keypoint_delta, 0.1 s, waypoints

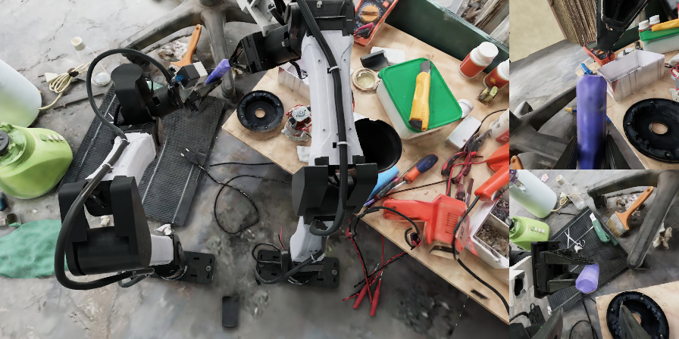R -19 546 427, -68 68 26, 67 43 60, 49. L -88 621 434, 82 12 56, 50 34 -80, 24. Camera 842, 1 94 33, 100 -1 0

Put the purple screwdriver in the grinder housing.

R500500500497498498503502503 L500500500494496509505503492
